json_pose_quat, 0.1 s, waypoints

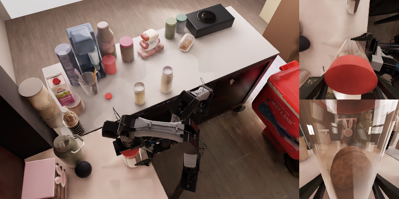R 299 242 50, 81 58 1, 58 -81 0, 90. L 308 253 174, 1 2 -100, -81 -58 -2, 86. Camera 125 590 1209, 14 -51 -85, -96 -26 0
{"right": {"position": [0.299, 0.242, 0.050], "rotation": [0.217, -0.669, -0.217, -0.677], "gripper": 0.090}, "left": {"position": [0.308, 0.253, 0.174], "rotation": [0.011, -0.889, 0.457, -0.002], "gripper": 0.086}}

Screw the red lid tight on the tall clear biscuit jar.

{"right": {"position": [0.297, 0.246, 0.048], "rotation": [0.223, -0.664, -0.226, -0.677], "gripper": 0.087}, "left": {"position": [0.306, 0.251, 0.171], "rotation": [0.000, -0.707, 0.707, 0.004], "gripper": 0.076}}
